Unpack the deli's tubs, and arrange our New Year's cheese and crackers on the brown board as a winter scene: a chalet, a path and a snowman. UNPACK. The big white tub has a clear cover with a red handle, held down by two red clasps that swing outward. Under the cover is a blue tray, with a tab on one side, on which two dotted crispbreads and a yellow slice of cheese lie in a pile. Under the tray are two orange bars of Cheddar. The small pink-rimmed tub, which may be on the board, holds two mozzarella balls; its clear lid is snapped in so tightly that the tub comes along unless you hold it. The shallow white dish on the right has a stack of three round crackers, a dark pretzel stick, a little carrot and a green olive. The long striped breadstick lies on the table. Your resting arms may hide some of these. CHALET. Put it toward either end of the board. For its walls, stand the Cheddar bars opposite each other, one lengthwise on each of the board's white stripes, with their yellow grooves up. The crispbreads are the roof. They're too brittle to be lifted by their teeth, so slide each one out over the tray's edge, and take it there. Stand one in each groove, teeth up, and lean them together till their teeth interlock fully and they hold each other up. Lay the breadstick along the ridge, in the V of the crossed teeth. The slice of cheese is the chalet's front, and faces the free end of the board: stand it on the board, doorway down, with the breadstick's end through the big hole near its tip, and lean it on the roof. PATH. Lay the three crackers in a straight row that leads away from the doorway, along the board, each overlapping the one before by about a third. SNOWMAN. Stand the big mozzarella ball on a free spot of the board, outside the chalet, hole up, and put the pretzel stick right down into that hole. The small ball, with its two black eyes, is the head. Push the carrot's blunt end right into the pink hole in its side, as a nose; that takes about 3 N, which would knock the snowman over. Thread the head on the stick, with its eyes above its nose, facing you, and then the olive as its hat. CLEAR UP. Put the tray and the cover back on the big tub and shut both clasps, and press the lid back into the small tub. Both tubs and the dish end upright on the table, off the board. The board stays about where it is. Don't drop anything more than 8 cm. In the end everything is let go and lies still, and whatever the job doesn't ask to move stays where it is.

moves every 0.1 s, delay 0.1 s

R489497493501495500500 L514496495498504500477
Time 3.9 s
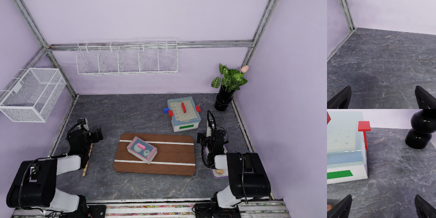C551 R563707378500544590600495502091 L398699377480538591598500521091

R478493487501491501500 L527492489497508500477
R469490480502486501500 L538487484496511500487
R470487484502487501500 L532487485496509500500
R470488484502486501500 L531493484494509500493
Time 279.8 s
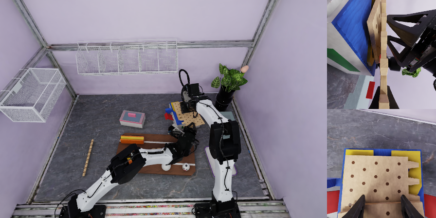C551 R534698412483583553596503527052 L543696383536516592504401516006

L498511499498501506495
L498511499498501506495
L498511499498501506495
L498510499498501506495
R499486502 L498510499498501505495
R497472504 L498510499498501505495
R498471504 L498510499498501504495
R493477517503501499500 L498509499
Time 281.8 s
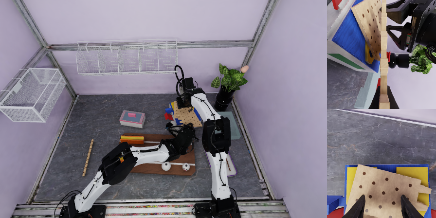C551 R530698419486587548597503523052 L539693380536530588523405523006

R500487508505500500500 L492448487507497489495
R500491503 L490448489508498491495
R500495501 L488448492509499493495
L487448493509500494495
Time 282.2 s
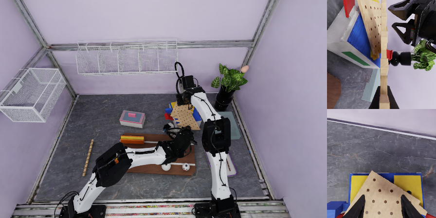C551 R529694423486583554597502523052 L534692374535534587530408524006

R500499498 L488449494509500494495
R500499498 L489449494509501495495
R500499498 L489450495510501495495
R500499498 L489450496510501495495
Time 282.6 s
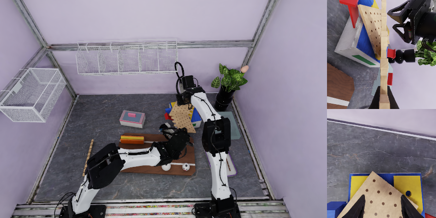C551 R529694423486583554597502523052 L530691370535537586540411522006

R500499498 L489450496510501495495
L488450498509501495495
L488450499509501496495
L488450500509502496495
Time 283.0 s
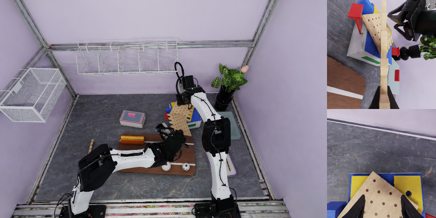C551 R529694423486583554597502523052 L523690366535542584554418519006

L488450500510502497495
L488450500510503497495
L489453500510503498495
L490454501511504497495
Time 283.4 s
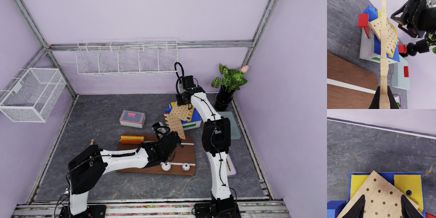C551 R529694422486583554597502523052 L516691363533548581567427515006

L493452503511504496495
L495455504511503495495
L498456505511502494495
L502457506510500491495
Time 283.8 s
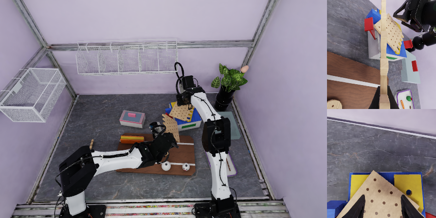C551 R529694422486583554597502523052 L510692361533552579577437510006

L505453507511500488495
L507446509512499486495
L506443510513499485495
L506441511513499485495
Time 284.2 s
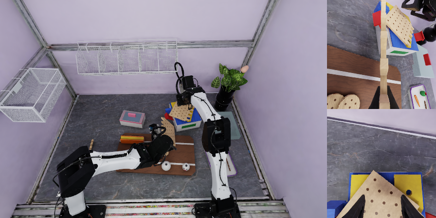C551 R529694422486583554597502523052 L507696358530558576584446508006

L507441512514499484495
L510441513514498482495
L513441514513497481495
L515440514513496479495
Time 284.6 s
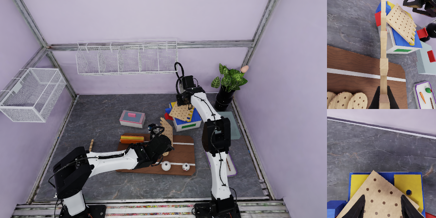C551 R529694422486583554597502523052 L504697358530560575587451505006

L516439515513496478495
L516438515514496478495
L517438515514496478495
L516440515513496478495
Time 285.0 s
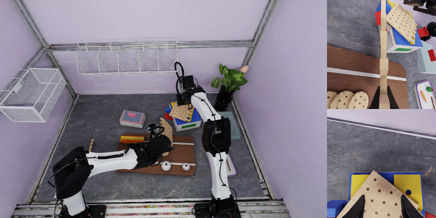C551 R529694422486583554597502523052 L504696357530559575587451504006

L515448515512496480495
L514459513510496483495
L511472510508497487495
L509481507506498490495
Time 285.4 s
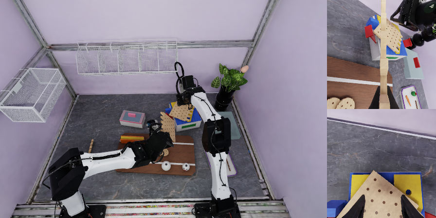C551 R529694422486583554597502523052 L507686360534551579581442503006

L508487505504499492495
L507491503503500494495
L505495501502501497495
L504499500
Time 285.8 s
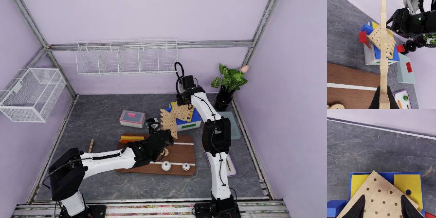C551 R529694422486583554597502523052 L508682361535545582577436502006

L502502499
L501503499
L501504499
L501504499
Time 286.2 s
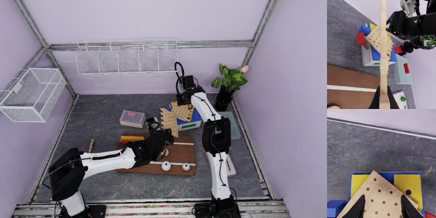C551 R529694422486583554597502523052 L509680362536543583576434501006

L501504499
L501504499
L501504499
L501504499
L500504499
L500504499
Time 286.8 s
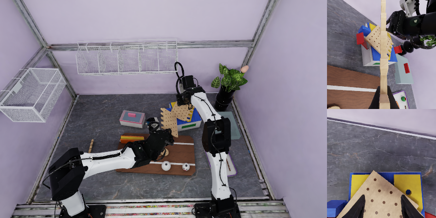C551 R529694422486583554597502523052 L509680362536543583576435500006

R498511499498500500493 L490501496499504508495
R496522499496500499493 L480499493499508515495
R493524502496500499489 L471495491499512520495
R490526505496500500492 L464488490500513522495
R489528509496500500489 L463489488500515523495
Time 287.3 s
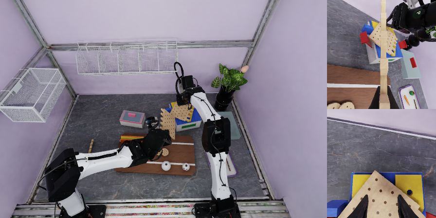C551 R528693422485583554597501524041 L505680361536549579584445495006

R489533510495500499492 L464496486499516525495
R490538509494500499489 L466504486498518527495
R491540507493501499492 L466506487497519527495
R493524508497501500500 L467504487497520525495
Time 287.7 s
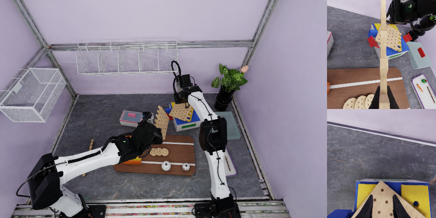C551 R524694426484581556597501526027 L495677359536557574592465482006

R495507511501502501500 L469499488498521523495
R497505509 L471493488499522521495
R499510507 L473490489499523519495
R499521502496502499500 L473490489499524517495
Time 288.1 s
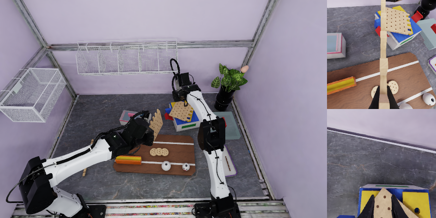C551 R523690429483579559597501526025 L485678357534568565593486466006

R500527500494502499500 L473491489498525516495
R500527500494502499500 L473492489498526515495
R500529500494502499500 L474492488498527514495
R500529499494501499500 L474492487499529512495
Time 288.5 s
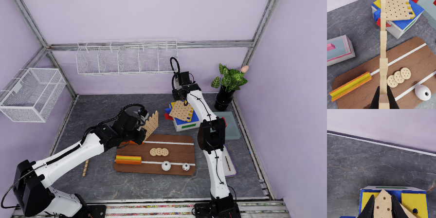C551 R522690430483578560597501525025 L477677357535575556585500447006

R500521498495501499500 L474492487499530511495
R500509498 L474491487500531508495
L475490487500531506495
R500497500 L476492487501532503495
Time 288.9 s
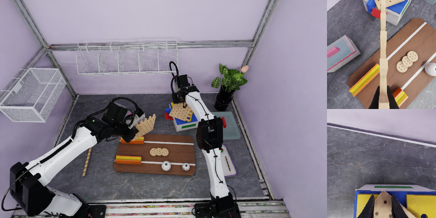C551 R522697429485582556597501524025 L468676357539581545568507427006

R500497501 L477492487501533501495
R500497501 L478494489502534499495
R500497501 L480495490503534497495
R500497500 L481499491504533494495
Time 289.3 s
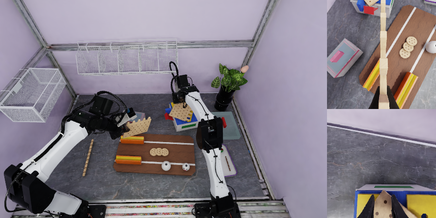C551 R522697429485582556597501524025 L458673358547581535546511412006

R500497501 L482501491505533492495
R500497501 L483499494507531489495
R500497501 L484497497510530486495
R500498500 L486498501512528484495
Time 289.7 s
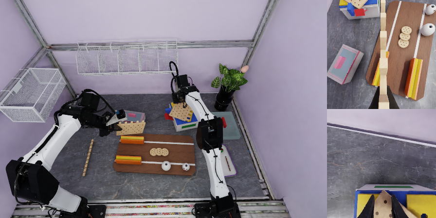C551 R522697429485582556597501524025 L450674359557578527525515404006

L488499504514526483495
L494509504512522484495
L499515501510517486495
L503513497507512488495
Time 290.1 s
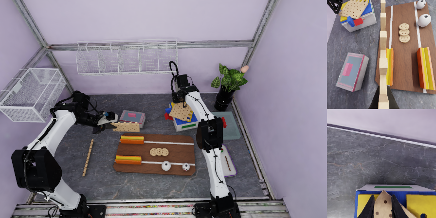C551 R522696430485581556597501524025 L443677364571567522504527404006

L505515493504507490495
L505515493501504492495
L505516493500502493495
L504510494499501494495
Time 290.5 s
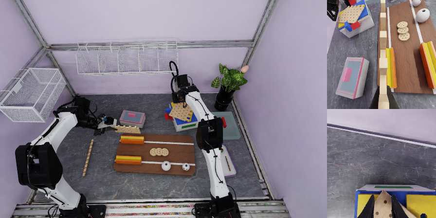C551 R522697430485581556597501524025 L443682364575563520498534406006

L504509494498501494495
L503508493498501494495
R500497501 L503510492497500494495
R500497501 L503512491496500494495
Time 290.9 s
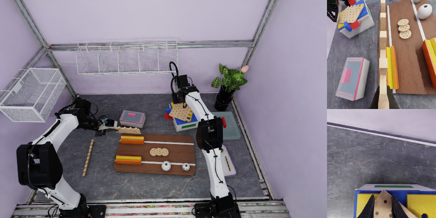C551 R523697429485582555597501524025 L443685365576562522497537407006

R500497501 L503510491497500495495
R500497501 L503509492497500495495
R500497501 L503506492496500495495
R500497501 L503503492496500495495
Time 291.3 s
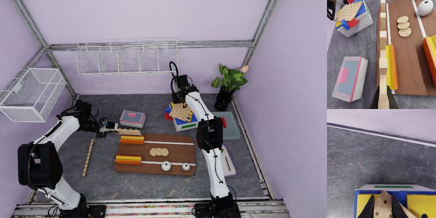C551 R522697429485582556597501524025 L443688365576561522497537407006

R500497500 L503502491496500495495
R500497500 L503502491495500495495
R500497500 L503502490495500494495
R500497500 L503502490495500494495
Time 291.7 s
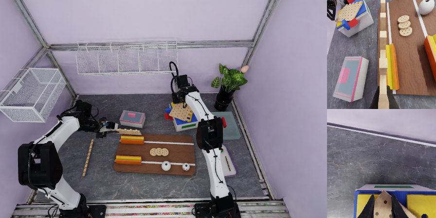C551 R522697429485582556597501524025 L443688365576561523497538408006

R500498500 L502501491495500495495
R500498500 L502499494497500497495
R500498500 L502498496498500498495
R500498500 L501499497
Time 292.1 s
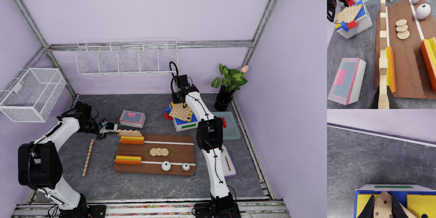C551 R522697429485582556597501524025 L444689363578558521498536407006

R500498500 L500500498
R500498500
hold
hold
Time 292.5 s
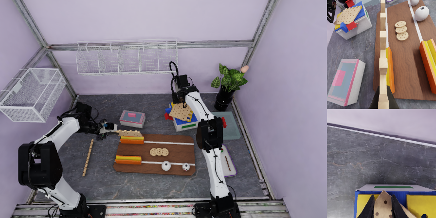C551 R522697429485582556597501524025 L444689363579558520498535406006

hold
hold
hold
hold
hold
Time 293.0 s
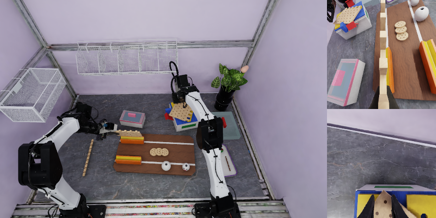C551 R522697430485581556597501524025 L444689362579558520498534406006

hold
R499502503501500501500
R498504505
R498504505
R498507504
R498510504
R498513504
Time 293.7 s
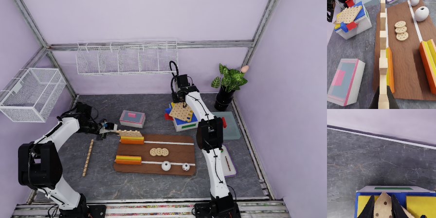C551 R522696430485581557597501524025 L444689362579558520498534406006

R498516503500500500500
R499517502
R499516500
R499508501
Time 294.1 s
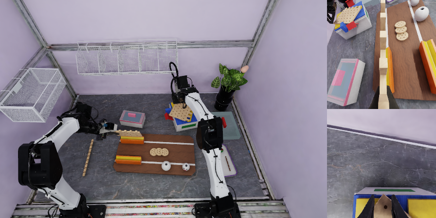C551 R522699431485580557597501524025 L444689362579558520498534406006

R498505502
R499505501
R499506501
R499506500
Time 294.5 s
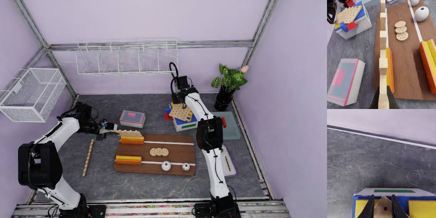C551 R522699431484580558597501524025 L444689362579558520498534406006

R499506500
R499506500
R499506499
R500506500
R500506500
R501505500
R501505500
R500505500
R500505500
R500505500
R500505500
R501504500
R501504500
R500503500
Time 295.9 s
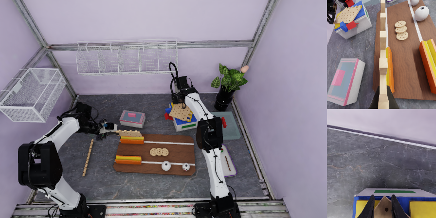C551 R522699431484580558597501524025 L444689362579558520498534406006

R500502500
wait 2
R499497500501500501500
R498493499502500501500
R497493497
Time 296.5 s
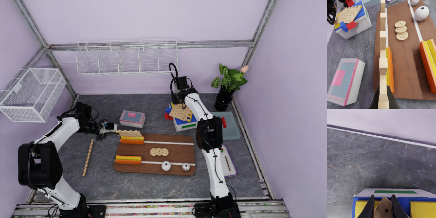C551 R522700431484580558597501524025 L444689362579558520498534406006

R497494495
R496493492
R495492488
R494491484
